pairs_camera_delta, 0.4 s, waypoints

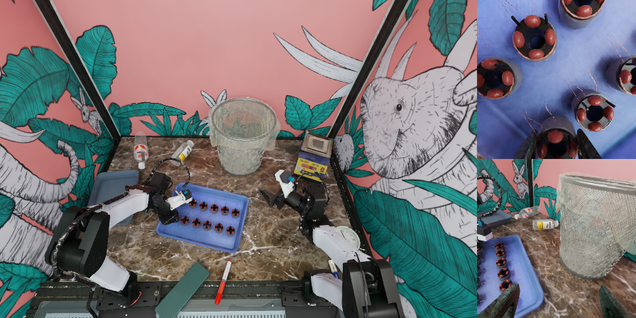R 113 91 834, -71 -45 54, 70 -57 43, 79. L -260 234 918, 22 50 84, 59 62 -52, 35. Camera 900, 4 -63 -77

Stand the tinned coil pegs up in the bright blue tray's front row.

R: position x=+0 y=+0 z=+0 rotation rx=-0.2 ry=+0.4 rz=+0.0 grip=+1 | L: position x=-7 y=+9 z=+6 rotation rx=-0.7 ry=-2.2 rz=+2.5 grip=-13
